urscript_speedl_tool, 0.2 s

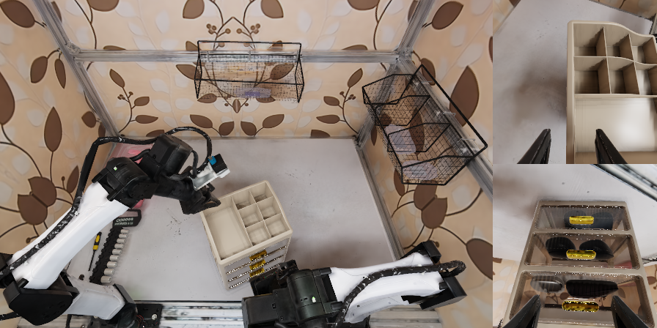R 51 675 194, -22 78 58, -92 3 -39, 70. L -92 570 356, 59 77 26, 40 0 -92, 43. Camera 883, -1 78 63, 100 1 0

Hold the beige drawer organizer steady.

speedl(in_tool([-0.044, 0.000, 0.026, 0.01, -0.01, 0.02]), a=5) # right
rq_move(64) # right
speedl(in_tool([-0.014, 0.000, 0.042, 0.00, 0.00, 0.00]), a=5) # left
rq_move(141) # left
